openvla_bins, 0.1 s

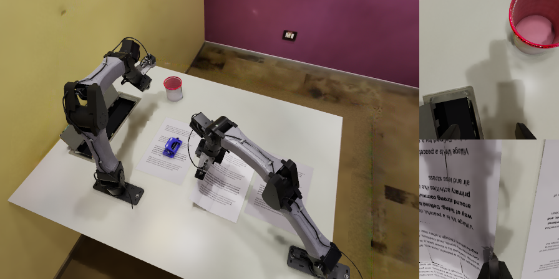R -8 80 943, -15 46 87, -92 -39 5, 9. L -297 -249 1070, 7 10 99, 81 57 -11, 52. Camera 916, 1 -55 -84

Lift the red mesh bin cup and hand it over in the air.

130 130 128 127 129 127 0 139 125 130 131 134 128 142
